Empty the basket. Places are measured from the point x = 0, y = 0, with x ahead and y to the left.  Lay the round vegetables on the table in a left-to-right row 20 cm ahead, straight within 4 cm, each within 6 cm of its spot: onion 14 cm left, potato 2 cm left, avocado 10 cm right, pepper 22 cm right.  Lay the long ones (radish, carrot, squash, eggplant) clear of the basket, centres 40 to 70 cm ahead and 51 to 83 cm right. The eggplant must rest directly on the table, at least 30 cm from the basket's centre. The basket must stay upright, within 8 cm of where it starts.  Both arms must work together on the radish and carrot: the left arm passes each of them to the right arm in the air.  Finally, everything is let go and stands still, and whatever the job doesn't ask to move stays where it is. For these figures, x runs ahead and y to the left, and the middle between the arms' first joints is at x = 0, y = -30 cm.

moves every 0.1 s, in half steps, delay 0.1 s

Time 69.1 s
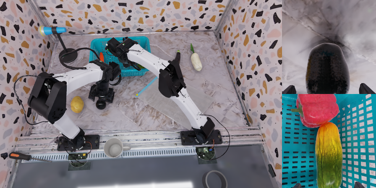C562 R494688407528578556591460510055 L450695345477597490597522487074

R509574524494502499500 L497404485
R510574520492500498500 L492424480
R511574518491498496500 L492454480
R513576517491498496500 L493472484
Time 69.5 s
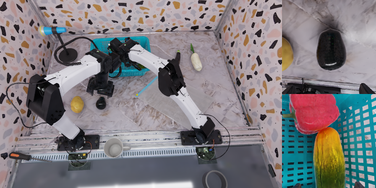C562 R495692411528578556592461507055 L450682345476597489597522487074

R511574515491498496500 L498482489
R512572513491498496500 L501484494
R506562509491498496500 L503486496
R505558505488498498500 L502486498505500495500
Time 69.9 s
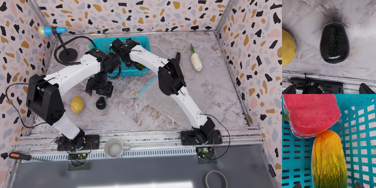C562 R496695413529578556592461507055 L450681344475596488596523486074

R504558503485496505500 L502488500505500495500
R499552504481496514500 L502490500
R497548505477496522500 L504496501
R495542505474496527500
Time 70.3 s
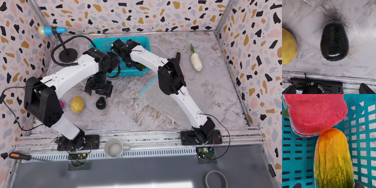C562 R496699413525582551593466510055 L450679343477597490597522487074

R491536504476494530500
R482534500472492535500
R478528498480492529500
R475522493485492522500
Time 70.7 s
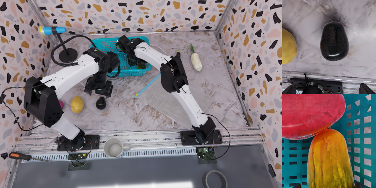C562 R498701415517588544596476511055 L450679343477597490597522487074

R479516492491492513500
R487512495494494509500
R491512496494494507500
R493510496497494505500
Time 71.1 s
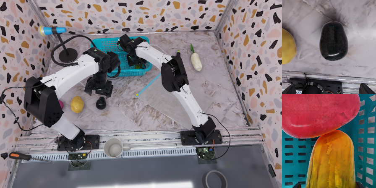C562 R496703414511591541597482513055 L450679343477597490597522487074

R495508497497496504493
R496498501499498504493
R495488505504498503486
R497490505504500503486
